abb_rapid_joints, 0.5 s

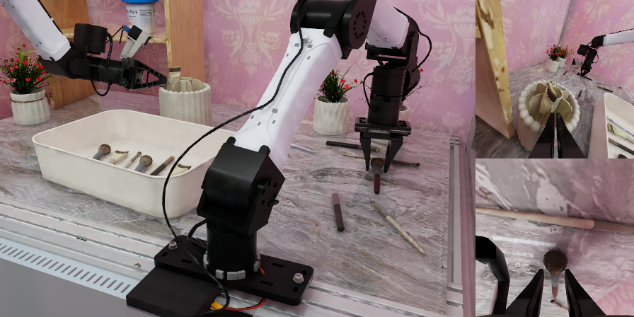R joints -15 138 114 -71 1 -24, 426 -426 18, -11 -1 -99, 15 -99 0, 31. L joints -8 119 61 42 55 -4, 468 95 132, 42 -90 -16, -84 -44 30, 4. Camera -438 -509 378, 84 38 -39, 41 -91 0
T_ROB_R: MoveAbsJ [-15.0,137.7,113.6,-70.6,1.3,-24.0], vmax, fine, tool0;
T_ROB_R: g_MoveTo 31.0;
T_ROB_L: MoveAbsJ [-8.3,119.4,61.5,41.9,55.4,-3.6], vmax, fine, tool0;
T_ROB_L: g_MoveTo 4.3;

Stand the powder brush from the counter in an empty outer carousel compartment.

T_ROB_R: MoveAbsJ [-15.1,138.1,112.6,-68.4,1.1,-24.0], vmax, fine, tool0;
T_ROB_R: g_MoveTo 30.4;
T_ROB_L: MoveAbsJ [-8.2,120.1,61.5,38.9,55.4,-3.5], vmax, fine, tool0;
T_ROB_L: g_MoveTo 4.8;
